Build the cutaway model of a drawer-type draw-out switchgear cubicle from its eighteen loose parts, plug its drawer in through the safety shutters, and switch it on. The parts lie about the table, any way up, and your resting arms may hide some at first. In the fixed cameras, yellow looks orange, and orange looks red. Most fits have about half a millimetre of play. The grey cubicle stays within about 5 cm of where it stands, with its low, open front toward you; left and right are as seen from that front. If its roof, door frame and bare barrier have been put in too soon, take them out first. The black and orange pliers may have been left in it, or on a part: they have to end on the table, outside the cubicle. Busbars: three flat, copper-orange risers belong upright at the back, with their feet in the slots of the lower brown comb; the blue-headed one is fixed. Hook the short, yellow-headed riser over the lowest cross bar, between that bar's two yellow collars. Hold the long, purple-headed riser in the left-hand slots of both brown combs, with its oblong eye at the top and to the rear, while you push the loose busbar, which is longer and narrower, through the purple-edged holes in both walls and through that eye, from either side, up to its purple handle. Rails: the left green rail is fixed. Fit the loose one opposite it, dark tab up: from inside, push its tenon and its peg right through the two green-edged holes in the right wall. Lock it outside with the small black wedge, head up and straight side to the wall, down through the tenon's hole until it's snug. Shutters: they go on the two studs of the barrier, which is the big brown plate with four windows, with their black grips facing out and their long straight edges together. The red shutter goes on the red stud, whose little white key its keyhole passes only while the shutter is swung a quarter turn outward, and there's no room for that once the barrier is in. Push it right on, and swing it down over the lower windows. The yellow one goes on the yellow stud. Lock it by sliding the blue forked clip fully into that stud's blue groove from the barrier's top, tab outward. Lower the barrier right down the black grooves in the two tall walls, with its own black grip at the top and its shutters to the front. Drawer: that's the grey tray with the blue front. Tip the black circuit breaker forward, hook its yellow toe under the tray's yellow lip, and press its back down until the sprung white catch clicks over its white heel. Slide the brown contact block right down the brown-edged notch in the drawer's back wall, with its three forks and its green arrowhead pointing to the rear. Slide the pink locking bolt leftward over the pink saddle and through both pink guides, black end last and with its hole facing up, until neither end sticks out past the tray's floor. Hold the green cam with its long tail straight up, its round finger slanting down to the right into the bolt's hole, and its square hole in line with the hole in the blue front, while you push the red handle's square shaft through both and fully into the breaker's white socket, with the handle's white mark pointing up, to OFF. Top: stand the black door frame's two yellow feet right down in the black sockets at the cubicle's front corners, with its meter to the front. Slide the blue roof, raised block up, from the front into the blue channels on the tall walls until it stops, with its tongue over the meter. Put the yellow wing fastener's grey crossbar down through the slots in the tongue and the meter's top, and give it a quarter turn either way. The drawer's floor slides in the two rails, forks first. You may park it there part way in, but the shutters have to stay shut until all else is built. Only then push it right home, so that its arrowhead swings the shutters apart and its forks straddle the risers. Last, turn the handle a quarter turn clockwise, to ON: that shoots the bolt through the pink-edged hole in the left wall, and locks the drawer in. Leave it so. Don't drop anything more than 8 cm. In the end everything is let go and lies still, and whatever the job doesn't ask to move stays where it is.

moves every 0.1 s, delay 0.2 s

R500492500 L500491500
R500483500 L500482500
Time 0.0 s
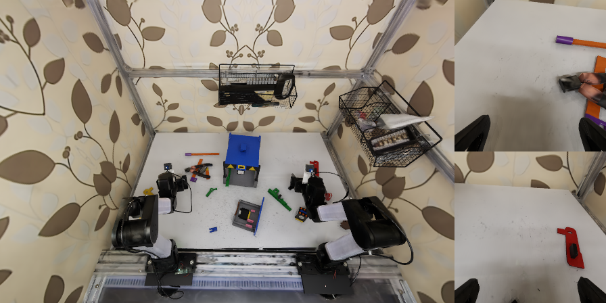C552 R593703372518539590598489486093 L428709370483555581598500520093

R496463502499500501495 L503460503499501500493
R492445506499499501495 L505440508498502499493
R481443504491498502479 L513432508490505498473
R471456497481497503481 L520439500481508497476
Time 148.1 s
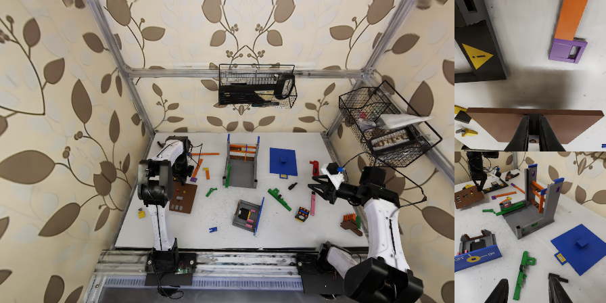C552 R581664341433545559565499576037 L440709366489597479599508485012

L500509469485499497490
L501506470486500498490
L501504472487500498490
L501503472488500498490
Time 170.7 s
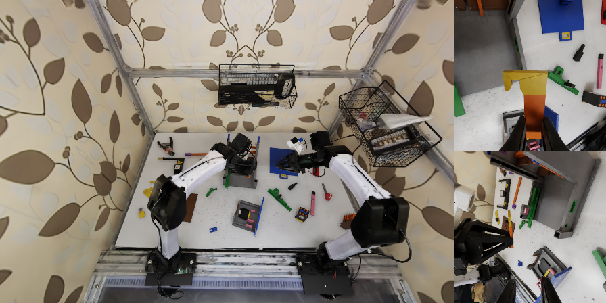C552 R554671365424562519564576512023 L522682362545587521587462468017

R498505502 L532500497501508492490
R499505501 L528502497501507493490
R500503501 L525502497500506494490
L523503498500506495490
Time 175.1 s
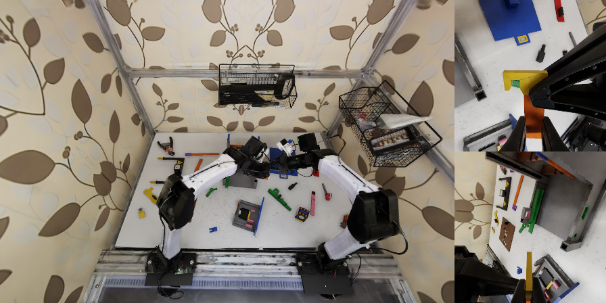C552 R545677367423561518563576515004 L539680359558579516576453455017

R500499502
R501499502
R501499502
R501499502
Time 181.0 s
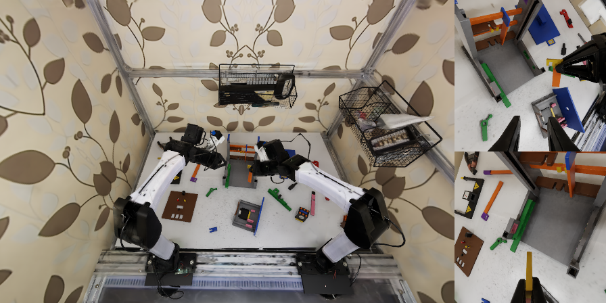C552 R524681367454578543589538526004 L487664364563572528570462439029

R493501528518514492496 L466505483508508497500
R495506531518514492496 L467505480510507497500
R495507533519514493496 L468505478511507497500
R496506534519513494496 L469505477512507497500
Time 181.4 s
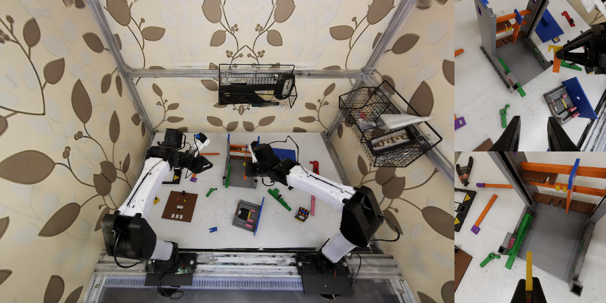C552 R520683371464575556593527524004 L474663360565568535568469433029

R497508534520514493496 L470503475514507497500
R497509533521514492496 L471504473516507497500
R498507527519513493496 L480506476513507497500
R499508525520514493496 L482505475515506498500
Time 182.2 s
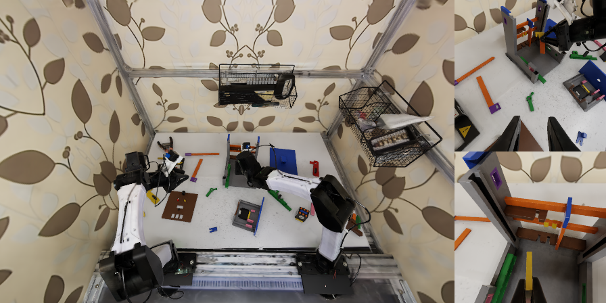C552 R514692386486556582599509511004 L451663346564553556568495427029

R512511509521520493496 L503504490505505497500
R514505505518518495496 L506504496501505496500
R515503502516516496496 L506505497498503495500
R515502502512514497496 L506506497497503494500
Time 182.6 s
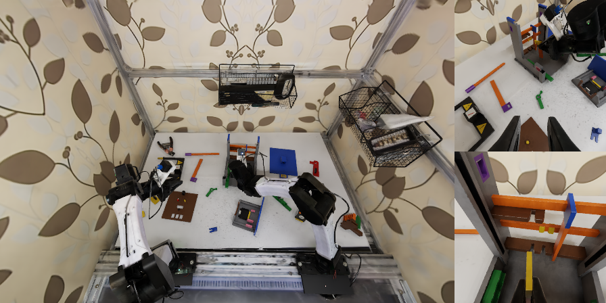C552 R514698390501542591600501498004 L449662342563547561566507425029

R514502504510512497496 L505507497496502494500
R513502506507509498496 L504506498496501495500
R511501508505507498496 L503505499497501497500
R510499510504506498496 L501502499
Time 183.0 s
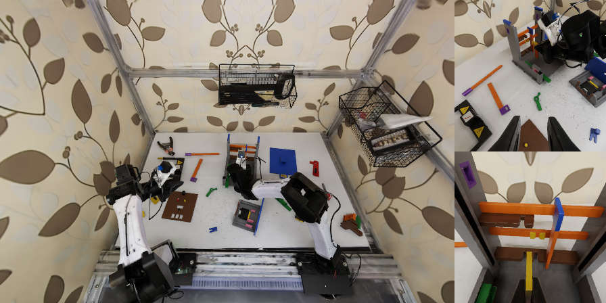C552 R515699391508534594600500491004 L450663341566546559565504424029

R508497508503505499496
R510498509503505499496
R510499509503505499496
R509501511502505499496
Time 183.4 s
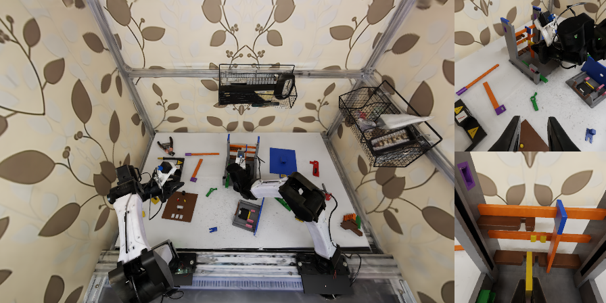C552 R515699393509533594600500491004 L450664341567546558565502424029

R508501511502504499496
R508501507502504499496
R508503504501503498496
R506503502501503498496
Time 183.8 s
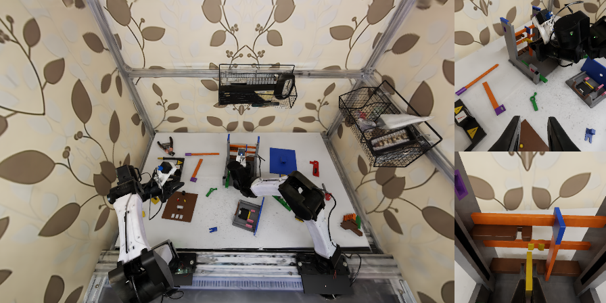C552 R516698396510532594599501489004 L450664341567546558565502424029

R506503501501503498496
R506503501501503499496
R506503501501503499496
R506503501501503499496
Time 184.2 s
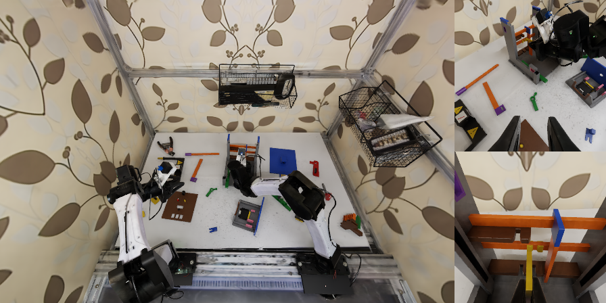C552 R516698396510532594599500489004 L450664341567546558565502424029

R506501501501503499496
R505500501501503499496
R504499500
hold
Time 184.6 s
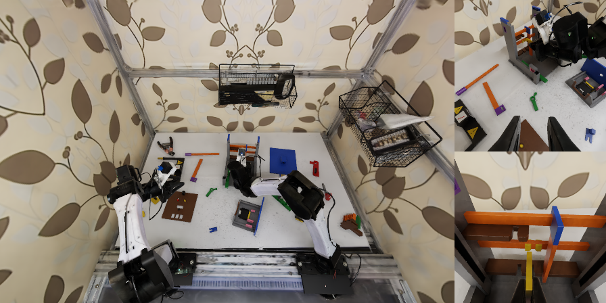C552 R517699396512531594599499488004 L450664341567546558565502424029

hold
hold
hold
hold
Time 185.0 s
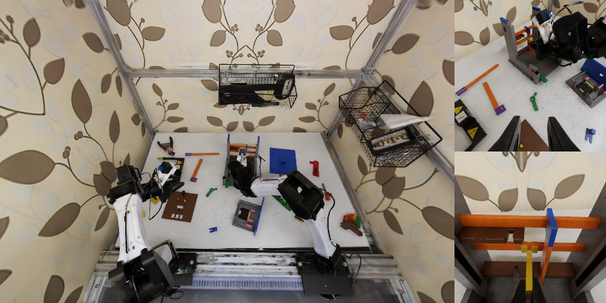C552 R517699396513531594599499486004 L450664341567546558565502424029

R500501501
R501502503501500500496
R501502506
R501502508
R501499509
R499496511
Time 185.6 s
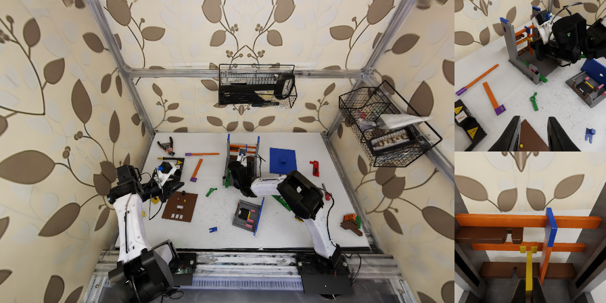C552 R518700397514530594599498486004 L450664341567546558565502424029

R497494509
R496496507
R495498505
R495499504
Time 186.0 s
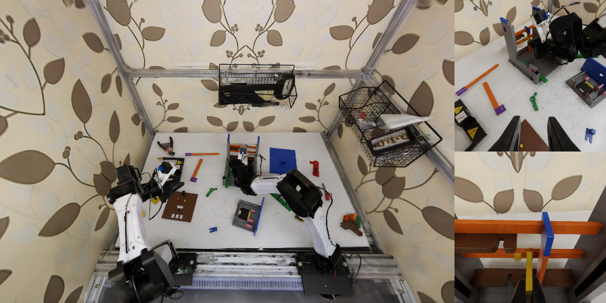C552 R519699400516530594599498484004 L450664341567546558565502424029

R495499504
R495499503
R495498503
R494498503
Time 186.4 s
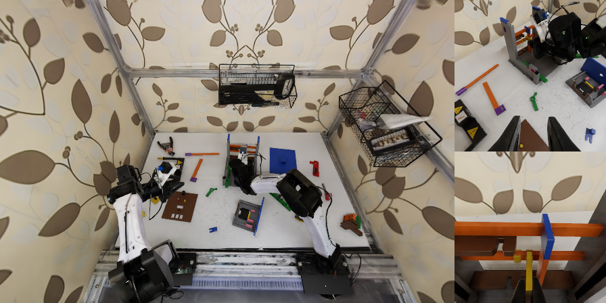C552 R519700400516530594599498484004 L450664341567546558565502424029

R495498504
R496499504
R498501502
R498502502
R498501501
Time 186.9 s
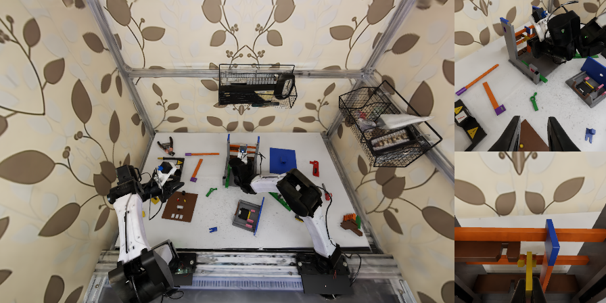C552 R519699401514529594599499485004 L450664341567546558565502424029

R498500502
R499500502
R499500502
R499501502
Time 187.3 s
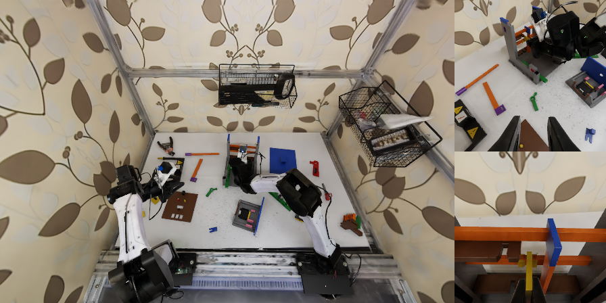C552 R518699401514529595599500485004 L450664341567546558565502424029

R499501504
R500501506
R501501506
R501501505
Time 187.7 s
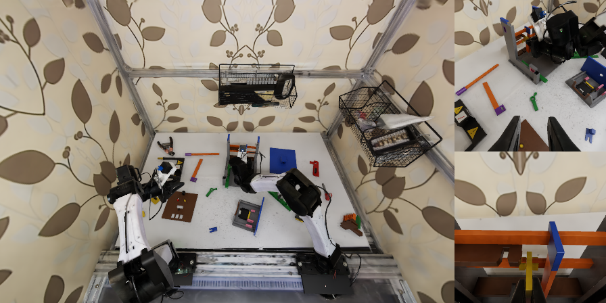C552 R518699403514529595599500486004 L450664341567546558565502424029

R500501503
R500502502
R500502501
R500502501
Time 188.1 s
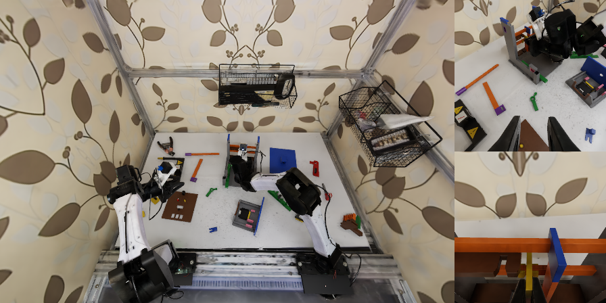C552 R519699404514529595599500486004 L450664341567546558565502424029

R500502501
R500502501
R500502500
R500503500
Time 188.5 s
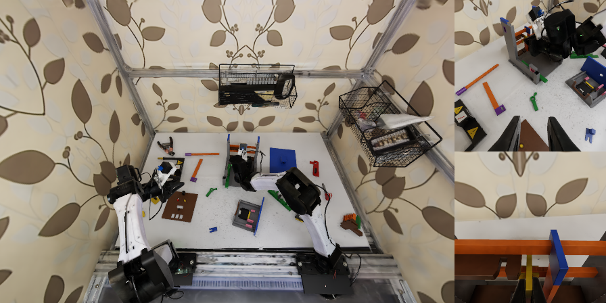C552 R519699405514529595599500486004 L450664341567546558565502424029

R500503500
R500503500
R500503500
R500502500
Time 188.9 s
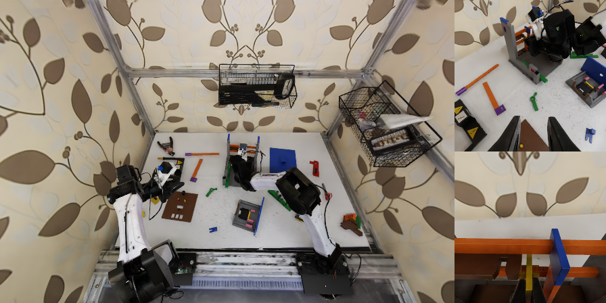C552 R518699405513530595599500486004 L450664341567546558565502424029

R500502500
hold
hold
R500503500
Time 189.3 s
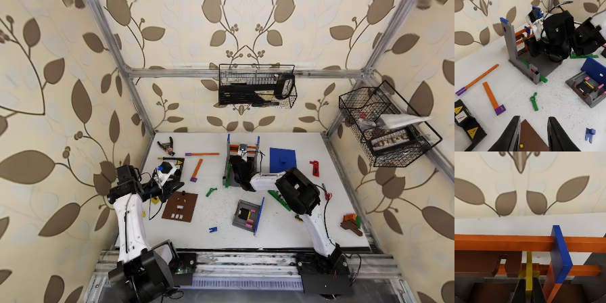C552 R518700405513530594599499486004 L450664341567546558565502424029

R500506500
R500508500
R500507500
R500507499
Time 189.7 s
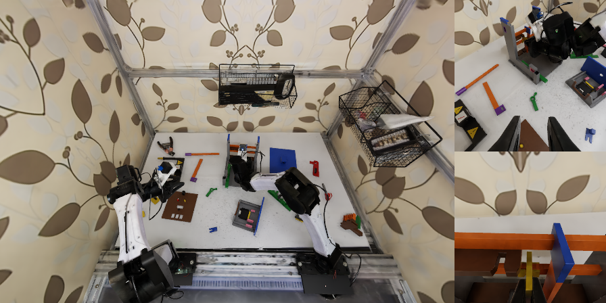C552 R519701405514530594599499486004 L450664341567546558565502424029

R500508498499500499496
R501508498
R501510497498500498496
R501510497498500498496
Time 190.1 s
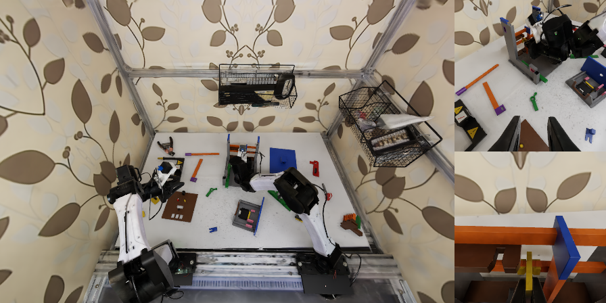C552 R519702405514530594599499486004 L450664341567546558565502424029

R501513497497499497496
R502516496496499497496
R502519495495499496496
R502519495495499496496
R503522494494499495496
R503525494493499495496
R503528493493499494496
R503528493493499494496
R504528493492499494496
R500500500500500500496
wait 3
R500501500500500500514
R500501500500500500511
R500501500500500500508
hold
hold
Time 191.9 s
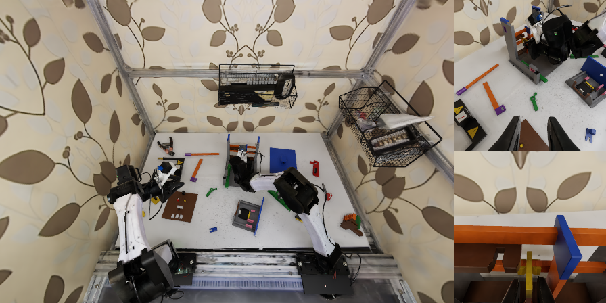C552 R518703405514530594599499486015 L450664341567546558565502424029

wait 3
R501499494500501500500
R502499489500502499500
R502500489
R504499486
R502496484
R500493482
R500489485501502502500
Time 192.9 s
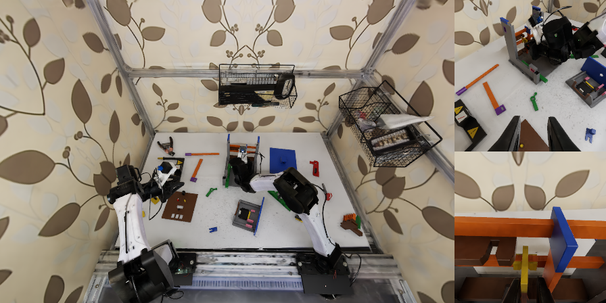C552 R519705404515532594599496486015 L450664341567546558565502424029

R498482486502501503500
R496476485503500504500
R497476487503500504500
R497477489503501504500
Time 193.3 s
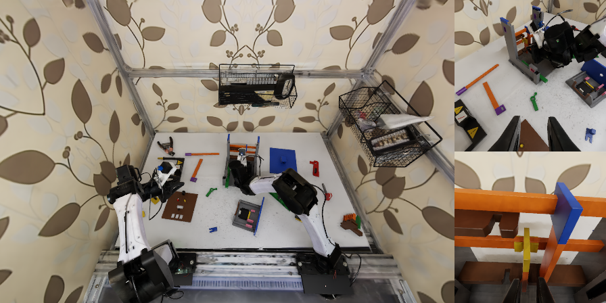C552 R519707401515533593599495486015 L450664341567546558565502424029

R499479492503501504500
R500482493503501503500
R500482493503501503500
R500482493503501503500
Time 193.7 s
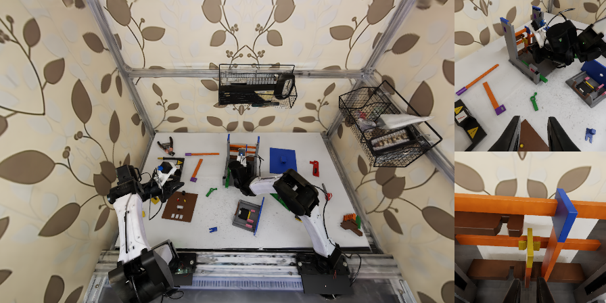C552 R518705400514532594599496487015 L450664341567546558565502424029

R500482494503502503500
R499487497502501503500
R501495498
R502503499
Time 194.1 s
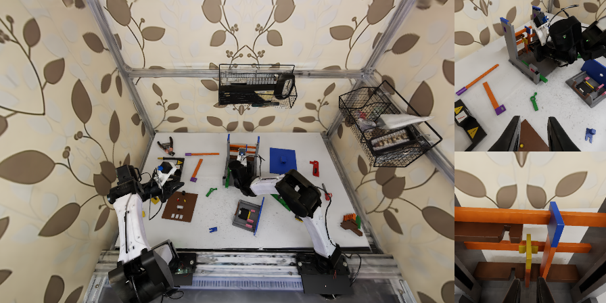C552 R518700398513530594599499486015 L450664341567546558565502424029

R502505500
R501503500
R500502501
R500502501
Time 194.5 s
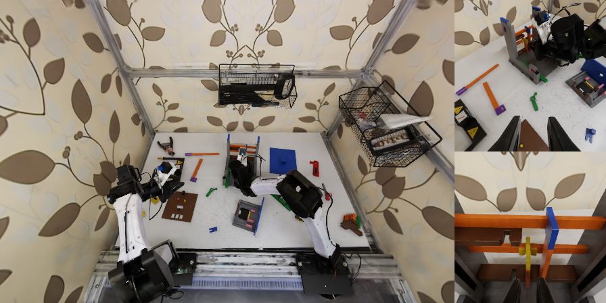C552 R518700398514531594599499486015 L450664341567546558565502424029

R500502501
R500502501
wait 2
R497496501501499499500 L499504506495499500500
R494490500501497499500 L498508511491498501500
R490477500502494497500 L495514520485496503500
R485465500503492496500 L493517525481494505500
R489452504503488495500 L490520530479492508500
R494444507502486494500 L489523531479490509500
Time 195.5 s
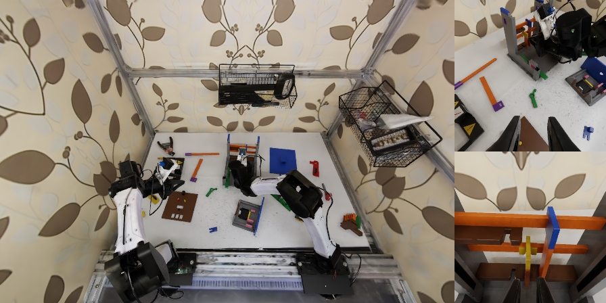C552 R518699398513530594599496488015 L449667346566554552565493425029

R496454507502489496500 L491518521485491507500
R505459509501489494500 L491519520486490507505
R512464511499488492500 L491519523486490508505
R512470509498488492500 L493516523488491508500
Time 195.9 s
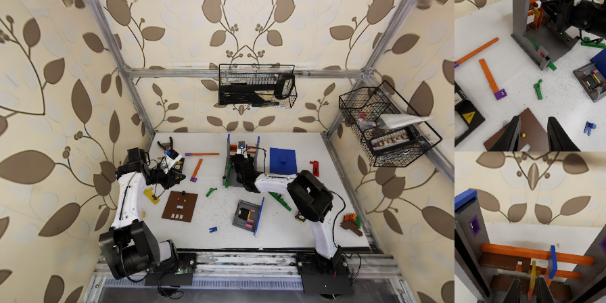C552 R517685399504528596600494497015 L448673354558568545571485431031

R517465507498487492500 L493519525488490509500
R518465503498486491500 L493520525488489509500
R517470501498486491500 L494519525489490509500
R522472499498486490500 L494522527489489510500
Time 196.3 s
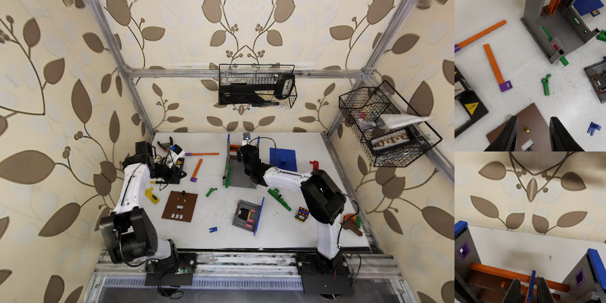C552 R523674402498530596599488506015 L447678361550578538577481438034

R523476496497485490500 L495523528489488511500
R521482494496485490500 L496521527491489511500
R523480491497485490500 L496521527492488511505
R523479488498484490500 L496521525493487511505
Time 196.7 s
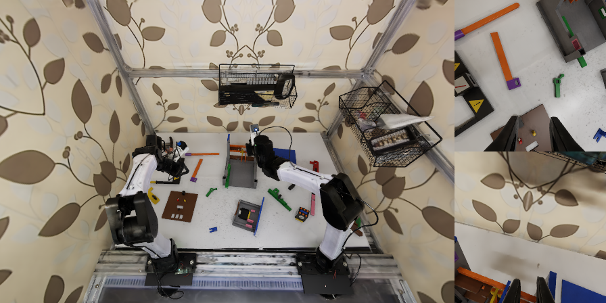C552 R531665403492531595597482514015 L447683368541585533582481446034

R525479485498484490500 L497522527493487512500
R516485488498486492500 L496517521495490509500
R515485484499486493500 L497518521496489510500
R516487481498485492500 L498519522497489511500
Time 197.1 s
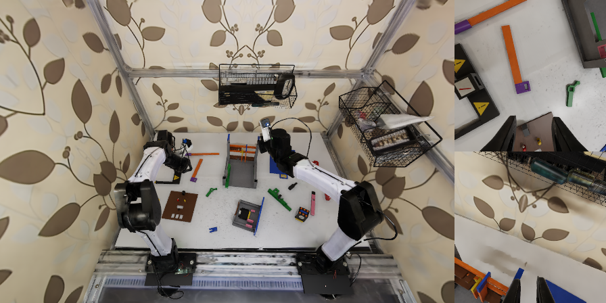C552 R543655400485533593594475524015 L448690376528592527588486456038

R521484476499484492500 L501522527496488512500
R517485482500487494500 L501518522498490509500
R515485478501486494500 L499520521498490509500
R513489474500485493500 L499522520499489510500
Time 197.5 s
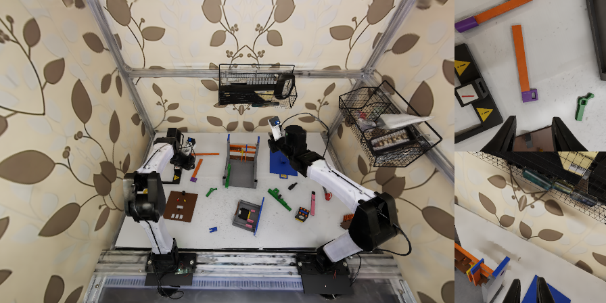C552 R551649395478534591590471533015 L450696382518595525593492463038

R516489469500483492500 L502526525499489512500
R512490476500487494500 L503522519500491509500
R509488473501486494500 L499520514501493506500
R508492469501485494500 L495517511502495504500
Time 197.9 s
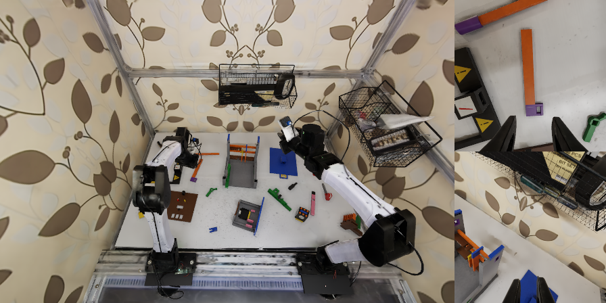C552 R558643388471534589585466540015 L452703387508597522595499470038

R512491463501483494500 L496521511502496503500
R509492470502487495500 L497521507500497502500
R505492468502486495500 L497517503500498502500
R503496465502485495500 L496512500
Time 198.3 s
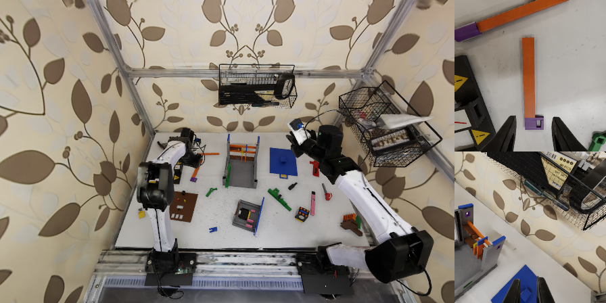C552 R564638380465533587580462547015 L452706390506597525596501472038

R507498459501484495500 L496510499
R505498468501487496500 L497509498
R502499466501487497500 L497509498
R502505464499486498500 L497508498
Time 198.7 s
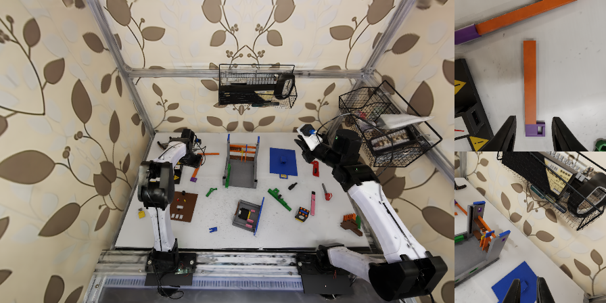C552 R568634369458532585574457552015 L452707391505597525596502472038

R507507457498487499500 L498505499
R503505466499488499500 L499504500
R503513468497489500500 L500503499
R507525471494490500500
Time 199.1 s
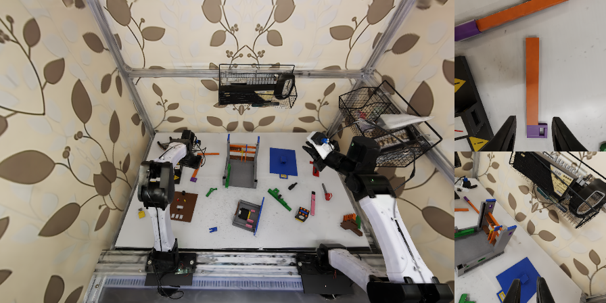C552 R572633358453531583570456556015 L452709390504597525596503473038

R514533470492492501500
R514536475491493501500
R511538480491493502500
R510539486490494503500
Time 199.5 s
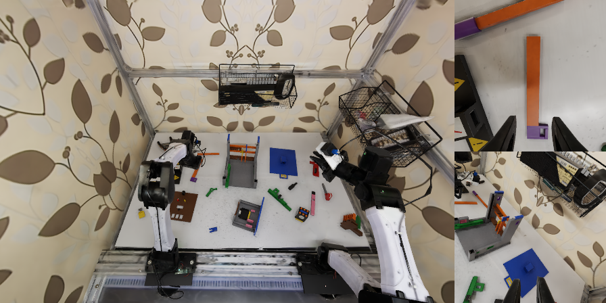C552 R579639351453536580569459559015 L452709390504597525596503474038

R513541490490495504500
R515539493490496505500
R516532495491498505500
R516524496492499505500
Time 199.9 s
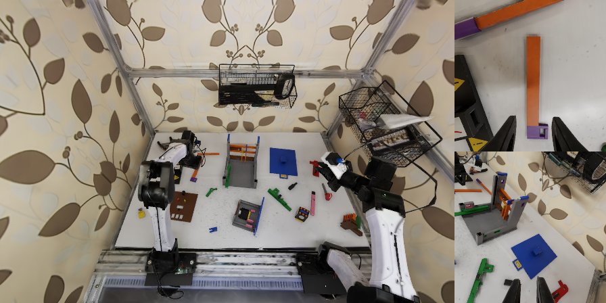C552 R586651348454543578571466561015 L452709390504597525596503474038

R507518493492497507500
R499514490492495509500
R487512488493491510500
R481510488494489511500
